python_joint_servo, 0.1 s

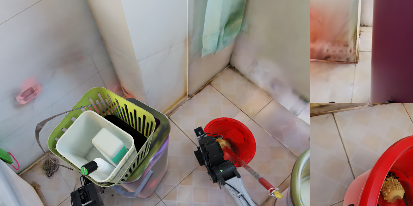R joints 5 69 60 -38 10 -6, 342 -222 217, 68 -10 -73, 5 -98 19, 19. L joints 8 137 67 69 74 -3, 487 140 87, 40 -92 -2, -91 -40 8, 50. Camera -1 -17 1306, 49 -5 -87, -29 -95 -10
right.servo_j([0.095, 1.198, 1.055, -0.669, 0.182, -0.099])
right.gripper.move(0.019)
left.servo_j([0.148, 2.395, 1.166, 1.204, 1.297, -0.046])
left.gripper.move(0.050)

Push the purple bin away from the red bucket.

right.servo_j([0.126, 0.980, 1.122, -0.839, 0.319, -0.096])
right.gripper.move(0.000)
left.servo_j([0.108, 2.338, 1.106, 1.195, 1.318, -0.046])
left.gripper.move(0.051)
